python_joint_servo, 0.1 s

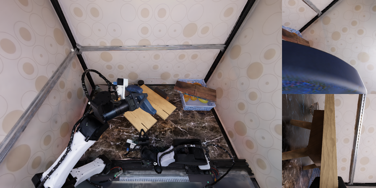R joints 86 119 47 75 79 -94, 187 68 140, 99 12 0, 0 1 100, 19. L joints -39 58 77 -22 20 -51, 215 63 478, 52 -85 -4, -50 -35 79, 28. Camera -121 74 891, 65 0 -76, -1 -100 -1
right.servo_j([1.501, 2.071, 0.817, 1.308, 1.383, -1.632])
right.gripper.move(0.019)
left.servo_j([-0.679, 1.006, 1.352, -0.386, 0.350, -0.896])
left.gripper.move(0.028)

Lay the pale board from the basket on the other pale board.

right.servo_j([1.502, 2.061, 0.816, 1.288, 1.383, -1.636])
right.gripper.move(0.059)
left.gripper.move(0.000)
